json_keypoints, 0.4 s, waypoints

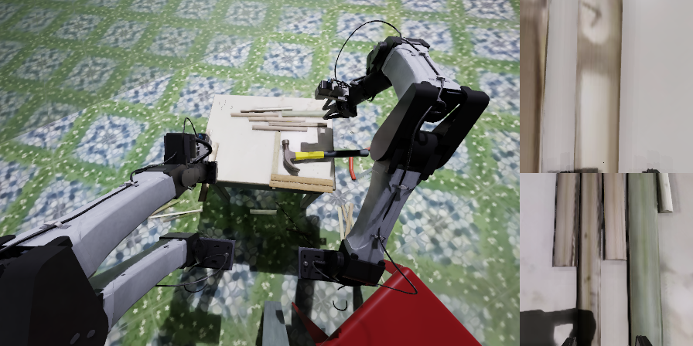R 484 -175 60, 6 55 -83, 99 4 9, 36. L 258 212 14, 43 0 -90, -2 -100 0, 44. Camera 60 -3 560, 34 7 -94, 9 -99 -4
{"right": {"points": [477.3, -240.6, 160.3, 456.8, -175.8, 57.7, 512.1, -173.8, 62.9]}, "left": {"points": [206.3, 212.6, 122.4, 257.6, 180.0, 14.1, 258.6, 244.1, 14.3]}}

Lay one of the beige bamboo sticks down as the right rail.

{"right": {"points": [474.5, -239.5, 159.6, 454.2, -175.0, 56.5, 509.9, -172.6, 62.3]}, "left": {"points": [204.4, 214.4, 114.9, 252.9, 181.3, 5.4, 253.9, 246.0, 5.4]}}
